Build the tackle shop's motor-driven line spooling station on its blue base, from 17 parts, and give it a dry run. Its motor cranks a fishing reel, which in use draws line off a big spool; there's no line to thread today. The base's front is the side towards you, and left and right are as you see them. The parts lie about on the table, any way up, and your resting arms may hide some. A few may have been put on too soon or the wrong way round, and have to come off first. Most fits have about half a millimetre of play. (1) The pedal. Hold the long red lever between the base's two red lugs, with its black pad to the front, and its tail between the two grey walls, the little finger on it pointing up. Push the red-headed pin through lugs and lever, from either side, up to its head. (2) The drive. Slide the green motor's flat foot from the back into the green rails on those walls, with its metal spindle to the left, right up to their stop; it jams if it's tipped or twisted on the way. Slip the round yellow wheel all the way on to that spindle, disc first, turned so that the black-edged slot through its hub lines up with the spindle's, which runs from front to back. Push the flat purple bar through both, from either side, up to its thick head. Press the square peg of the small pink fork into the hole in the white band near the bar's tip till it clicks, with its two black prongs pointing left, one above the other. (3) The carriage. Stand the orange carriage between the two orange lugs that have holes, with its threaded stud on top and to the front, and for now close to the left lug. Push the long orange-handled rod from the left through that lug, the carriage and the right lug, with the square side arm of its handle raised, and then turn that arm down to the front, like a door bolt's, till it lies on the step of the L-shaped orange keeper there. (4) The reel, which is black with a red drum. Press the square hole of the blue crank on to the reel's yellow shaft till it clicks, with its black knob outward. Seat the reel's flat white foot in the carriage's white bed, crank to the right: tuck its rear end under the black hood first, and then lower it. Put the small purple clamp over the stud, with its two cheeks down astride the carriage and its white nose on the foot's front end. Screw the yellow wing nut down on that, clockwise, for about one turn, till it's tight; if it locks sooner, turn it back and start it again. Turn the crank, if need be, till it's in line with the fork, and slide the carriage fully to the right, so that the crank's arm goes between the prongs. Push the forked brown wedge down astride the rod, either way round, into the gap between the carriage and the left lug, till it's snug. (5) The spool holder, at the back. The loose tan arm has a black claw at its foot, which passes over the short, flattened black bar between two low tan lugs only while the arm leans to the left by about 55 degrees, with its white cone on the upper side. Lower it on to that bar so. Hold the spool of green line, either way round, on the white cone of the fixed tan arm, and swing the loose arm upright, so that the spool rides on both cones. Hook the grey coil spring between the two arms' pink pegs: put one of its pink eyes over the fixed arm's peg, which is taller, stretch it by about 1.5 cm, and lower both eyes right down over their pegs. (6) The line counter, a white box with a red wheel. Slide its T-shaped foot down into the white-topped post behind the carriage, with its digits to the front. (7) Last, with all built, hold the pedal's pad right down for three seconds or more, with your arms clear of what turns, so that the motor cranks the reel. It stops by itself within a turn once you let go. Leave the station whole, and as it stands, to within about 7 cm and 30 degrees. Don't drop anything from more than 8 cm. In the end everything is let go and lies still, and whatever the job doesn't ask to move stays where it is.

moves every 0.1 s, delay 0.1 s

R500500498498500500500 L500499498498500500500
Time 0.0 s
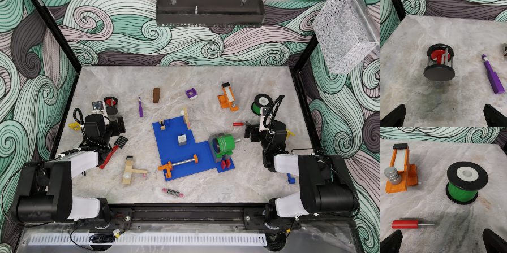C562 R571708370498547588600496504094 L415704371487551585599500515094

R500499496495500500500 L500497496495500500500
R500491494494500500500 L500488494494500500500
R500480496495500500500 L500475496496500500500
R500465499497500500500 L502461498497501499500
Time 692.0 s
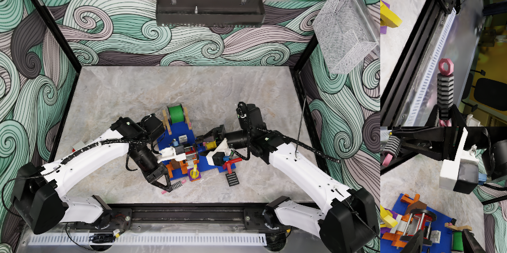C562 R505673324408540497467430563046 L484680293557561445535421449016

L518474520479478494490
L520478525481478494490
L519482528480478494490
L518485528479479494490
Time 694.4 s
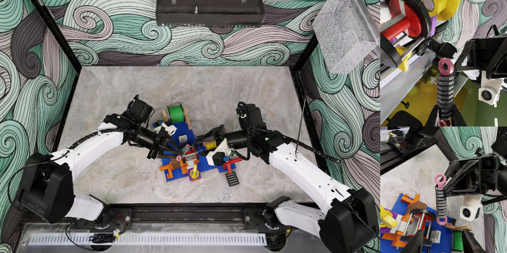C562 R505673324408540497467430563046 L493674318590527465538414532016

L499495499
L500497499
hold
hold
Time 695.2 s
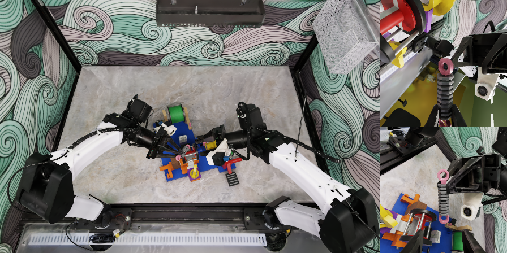C562 R505673324408540497467430563046 L492673318590525464537413533016

hold
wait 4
R493499503501500501500
R486499506502501503500
R482502506501501503500
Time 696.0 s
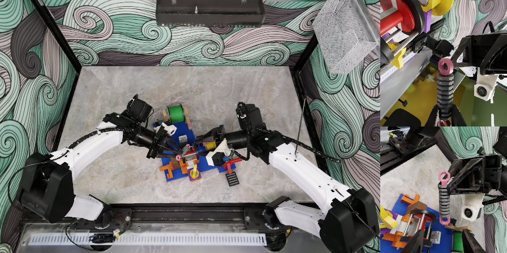C562 R504672324408539496467429562046 L492673318590525464537413533016

R482506507501502502500
R483508508
R484506507
R487504507
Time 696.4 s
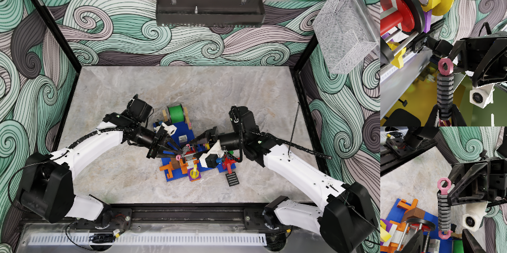C562 R499675323408538496468429563046 L492673318590525464537413533016

R489503507
R490503507500501501500
R491504506
R492504505
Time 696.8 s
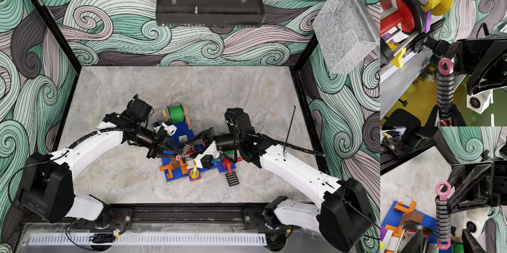C562 R497676323408538496468429563046 L492673318590525464537413533016

R492503504
R493503504
R494504504500501500500
R495503505
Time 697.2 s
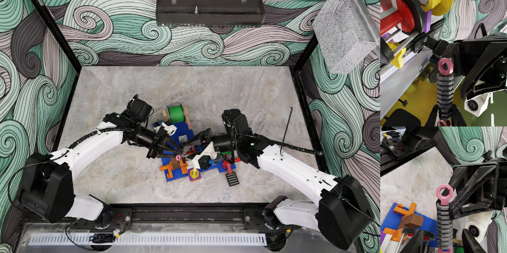C562 R495677323408538496468429563046 L492673318590525464537413533016

R496502505
R497501505
R497500506
R497500506
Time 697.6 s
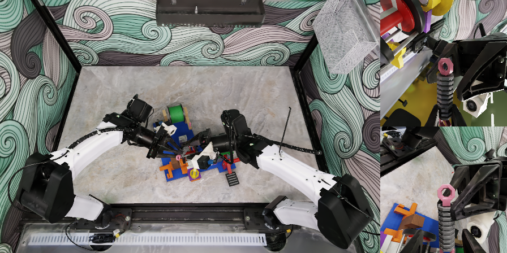C562 R495677323408539496468430563046 L492673318590525464537413533016

R498500505
R498498504
R499497502
R499498502
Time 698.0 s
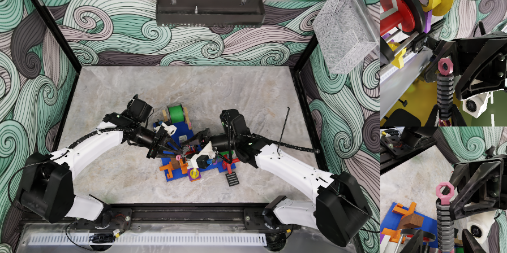C562 R494678324408538496468430563046 L492673318590525464537413533016

R500498501
hold
hold
R500499501500500500460
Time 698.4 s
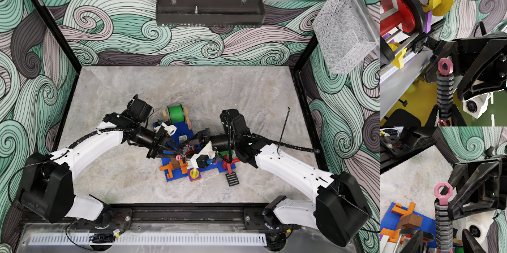C562 R494678324408538496468429563046 L492673318590525465537413533016

R500498502500500500460
R500498502500500500476
R500499501500500500485
R500499500500499500485
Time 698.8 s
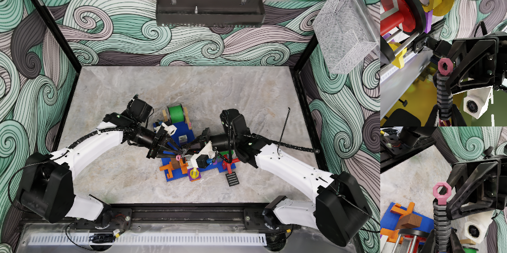C562 R494677324408538497468429563016 L492673318590525464537413533016

R500499500500499500485
L500500500500500500516
R500500499 L500500501500500500516
L500500500500500500514
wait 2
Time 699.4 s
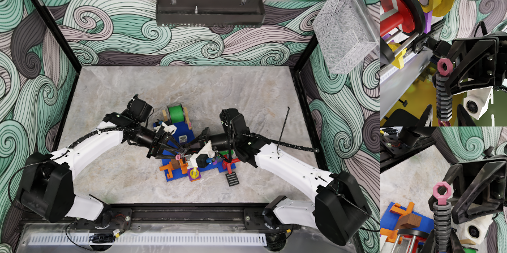C562 R494677324408538497468429563016 L492673318590525465537413533030

hold
L497500498
L493501497500501501500
L488499497
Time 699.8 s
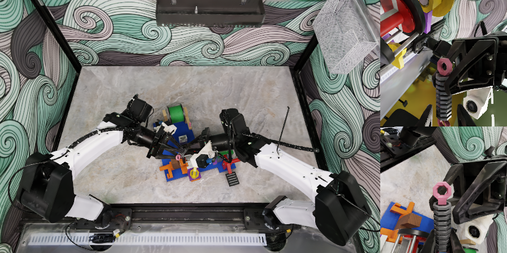C562 R494678324408538496468429563016 L492673318590525464537413533031

L484498498499502501500
L480496500
L478495500499501500500
R500503505497503496490 L477501498502502502500
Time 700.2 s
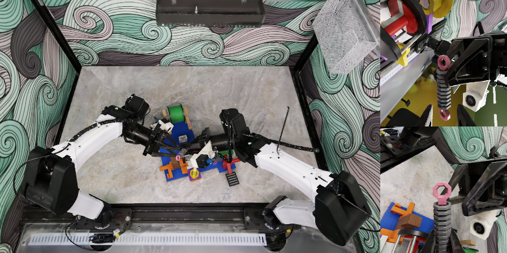C562 R494677324408538496468429563016 L488672321590527464538413531031

R500506510494505493490 L478507497504503506500
R500508516492507490490 L479514497505503509500
R500512520491509488490 L478517499506503511500
R500515528489512484490 L472524499508504515500
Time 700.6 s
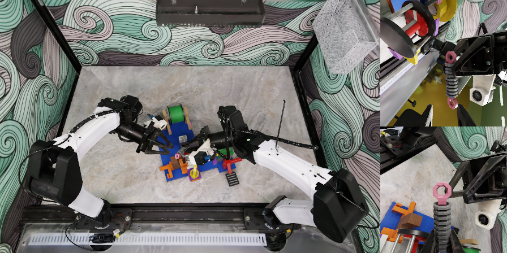C562 R493677326409542495466433566016 L483674322588532465542413525031

R499517534487514481490 L466529501510506518500
R500514530489513484490 L471525498508506516500
R502516529489513482490 L468526496507508517506
R504519528488513481490 L464527493508509518506
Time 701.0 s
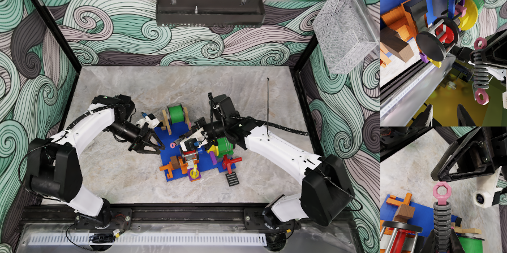C562 R491679335415553499464444575016 L475680324582548467554417514032

R504517524490511484490 L469521494505507515500
R506519524490511482490 L465521491505509516500
R508521523488512480490 L461522488504512517500
R507517522491510483490 L466518488502510515500
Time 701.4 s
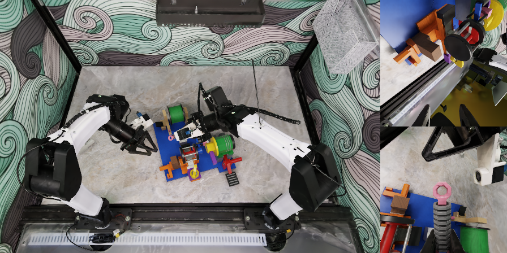C562 R490682342423564500463456582016 L466687325572562468566425502036

R510519521491511482490 L462517486501512516500
R513522519489511480490 L458517484501514516500
R511519517491510482490 L462514485499512514500
R513521517491510481490 L459513483498514515500
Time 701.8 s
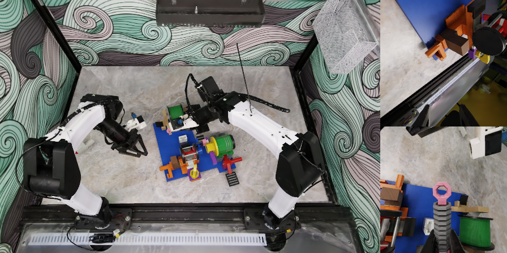C562 R490684349433574500464467587016 L456692325559573467575435490036

R517523515490510479490 L456512480498517516500
R515520514492509481490 L461508481497515514500
R515520514492509482490 L457507481497516514500
R517521512492508481490 L454507482497518514500
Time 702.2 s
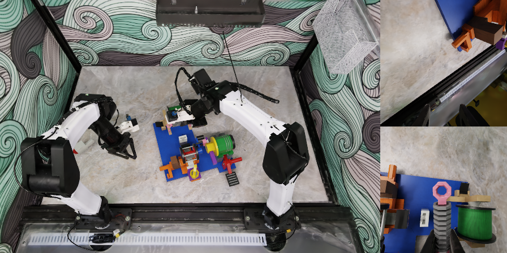C562 R490687355444583500466477591016 L445696323545581464581446479036

R515518510493507484490 L460505483496515512500
R515518509494507485490 L458506486496517513500
R515518506494506486490 L456507490497518513500
R513515506496505488490 L462505491496516511500
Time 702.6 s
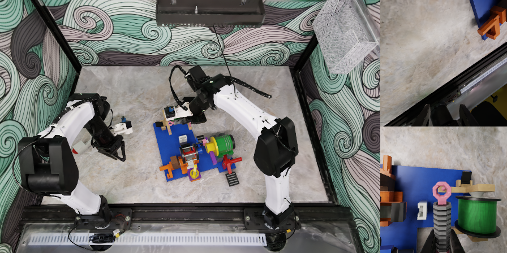C562 R492690359454589498469486594016 L433699323528588461583457464036

R511515506497504490490 L462507498499515511500
R511514505497504491490 L463509507501515511500
R509513507498504492490 L463510511503514510500
R508514507498504493490 L463512518505513510500
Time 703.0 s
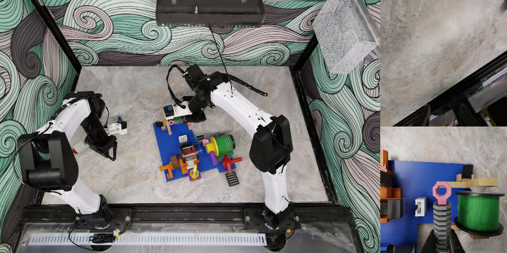C562 R492691360457590498470488595016 L424701326517591462582466454036

R508516505498503493490 L464512521506513510500
R507517504498503494490 L464513525507513511500
R507515503498502494490 L473509516504510509500
R507515502499502495490 L471509516503509509500
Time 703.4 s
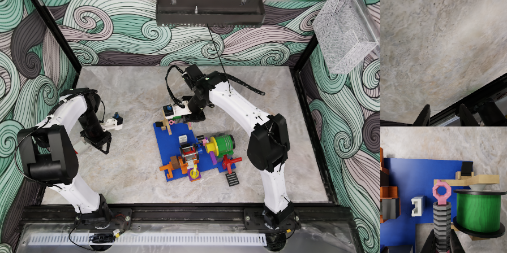C562 R493694361459591497470490595016 L414706336505596471578479442036

R507517501499502495490 L468509519504509510500
R508519501498502495490 L464510524505510511500
R508519500498502495490 L472508516503508509500
R508517500498502495490 L474506513502507509500
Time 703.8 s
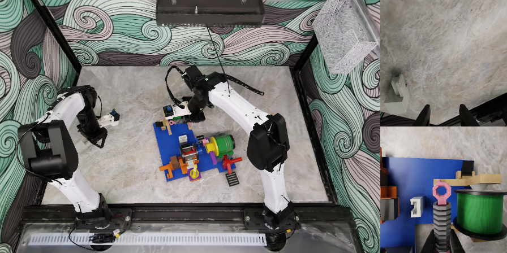C562 R493695362459591497470490595016 L408708343497597477576488436036

R508516500498502495490 L475505511501506509500
R508515500498502495490 L475504511501505508500
R508515500498502495490 L476504509500505508500
R508515500498502495490 L480504506499504507500
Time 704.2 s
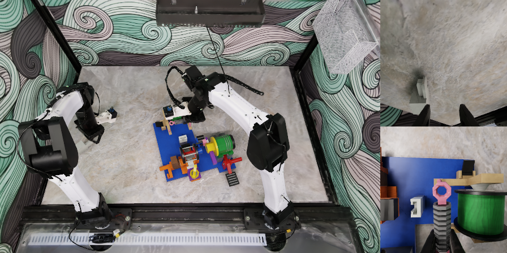C562 R493695361460591497470490595016 L402710349490598483573495431036

R507514501499502495490 L483503503498503506500
R505510501499501497490 L485503501498502505500
R503505501 L485502500498501505500
L485502500498501504500
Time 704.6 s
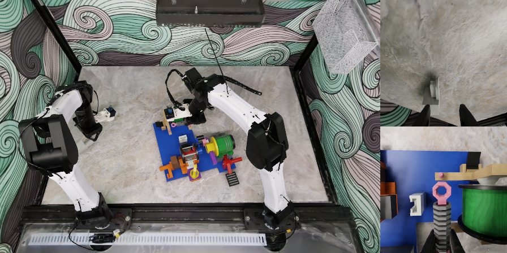C562 R495699361463593496471493596016 L399711352486598485571499429036

L485503500498501504500
L486503500497501504500
L489502497497501504500
L491501496497501503500
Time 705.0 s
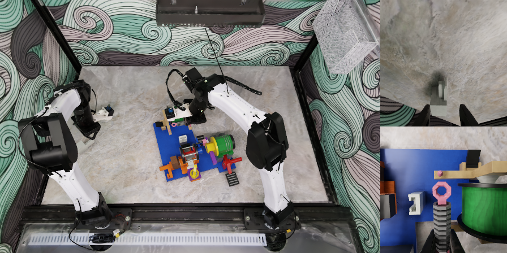C562 R495699362463593496472493596016 L396711354484598486570501429036

L493500494497500503500
L494500493497500503500
L494500493497500503500
L494501493497500502500
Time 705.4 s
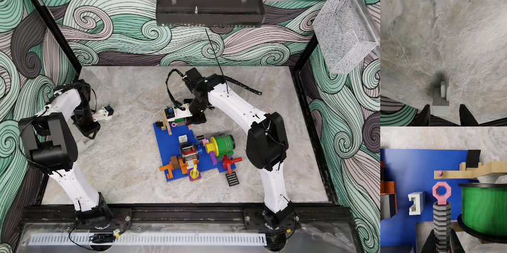C562 R495699362463593496472493596016 L396711354483598486570502428036

L495501493497500502500
L496501494497500501500
L499501494
L500501495
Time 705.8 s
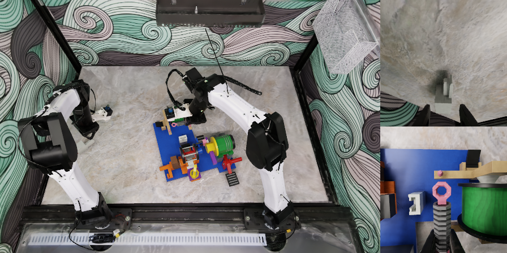C562 R495699362463593496472493596016 L394711354481597486570503429036

L501501496
L501502497
L501501498
L501501498
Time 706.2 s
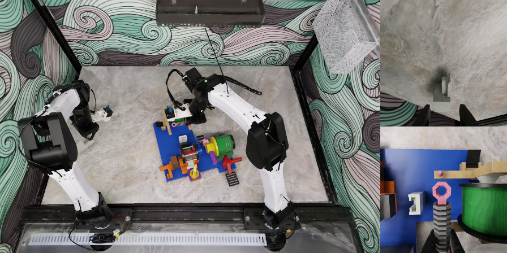C562 R495699362463593496472493596016 L394711353481597484570502428036

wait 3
R499501498501500499490
R498502498
R498502498
R499500500
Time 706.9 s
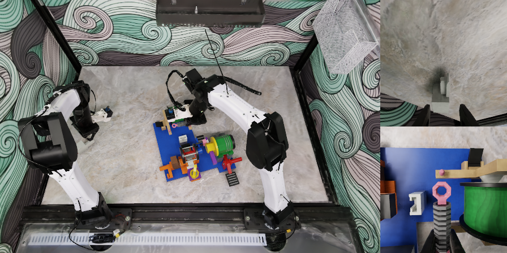C562 R495700361464593496472493596016 L394711352481597483570501428036

R499500501
R499500501
R499499501
R499500501
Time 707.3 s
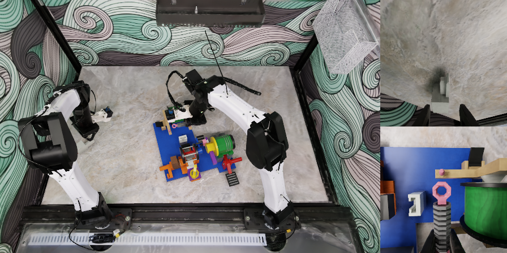C562 R495701362464593496472493596016 L394712352481597483570501428036

R499501500
R499501500
R499502500
R499502500
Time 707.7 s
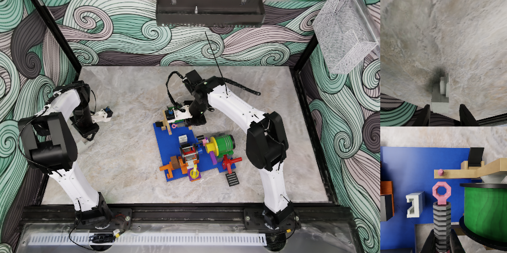C562 R495701362463593496472493596016 L394712352481597483570501428036

R499504501
R499506501
R499508501
R499510501
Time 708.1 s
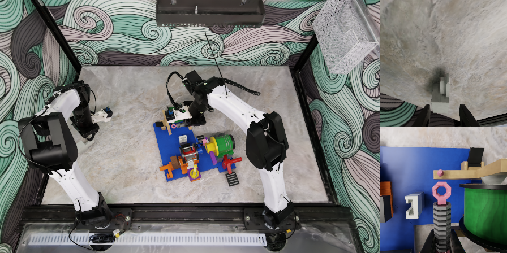C562 R495702362463593497472492596016 L394712352481597483570501428036

R499511501
R500511501
R500512501
R500512501
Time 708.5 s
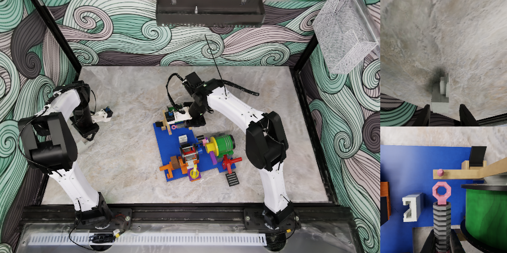C562 R495704362463593497472492596016 L394712352481597483570501428036

R500512500
R501513499
R501511499
R501508499
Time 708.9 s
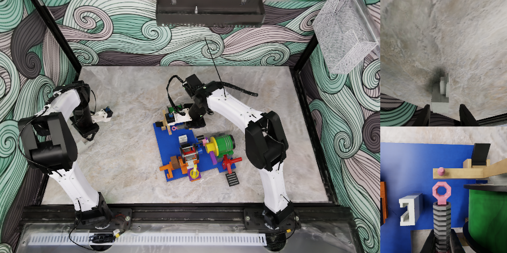C562 R495707362463593497472491595016 L394712352481597483570501428036

R501504499
R501503499
R501503499
R501503499
R501503499
R501503499
R501503500
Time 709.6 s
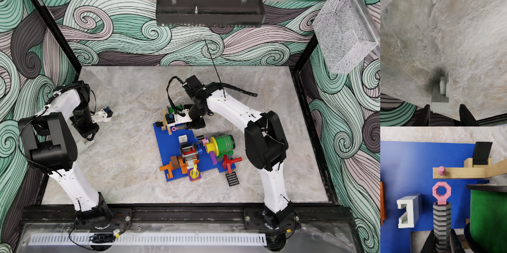C562 R495708362463593498472491595016 L394712352481597483570501428036

R501503500
R501502499
hold
hold
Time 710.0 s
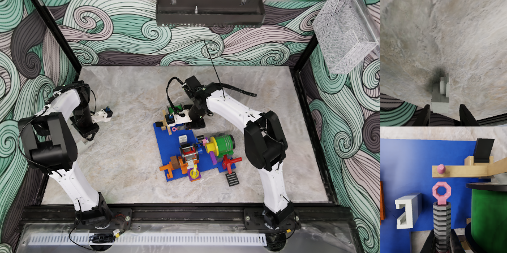C562 R495708362464593498472492596016 L394712352481597483570501428036

hold
R498499500499500503490
R497498501499500506490
R496498501498500509490
R493496500497499512490
R494495499497499513490
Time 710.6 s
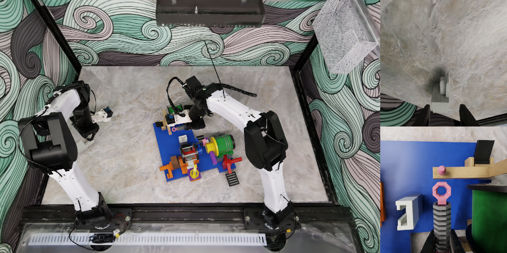C562 R495708362462592497473492596016 L394712352481597483570501428036

R493495499497499513490
R494496498498499511490
R495497498498499509490
R493497497499499507490
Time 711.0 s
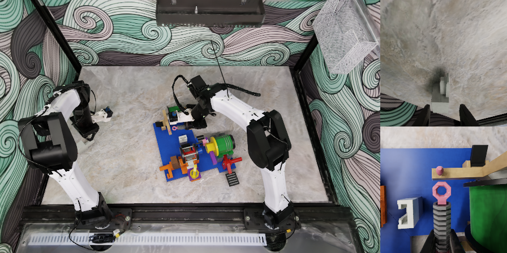C562 R495708362455589495474493596016 L394712352481597483570501428036

R491497496499499506490
R491497496500499505490
R489496496500499505490
R488496495500498504490
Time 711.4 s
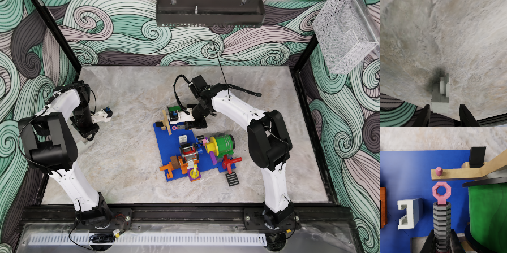C562 R495708362453588494476493597016 L394712352481597483570501428036

R487496495500498504490
R487496495500498503490
R486496494500498503490
R486496494501498502490
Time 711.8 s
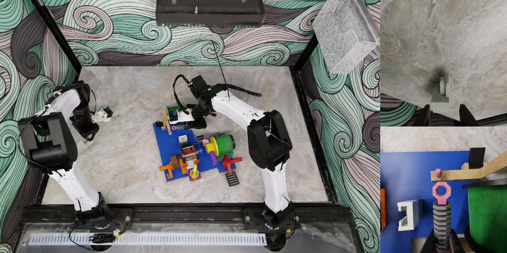C562 R494708362453588495476493597016 L394712352481597483570501428036

R486496494501498500490
R486497495
R487497495
R489497496
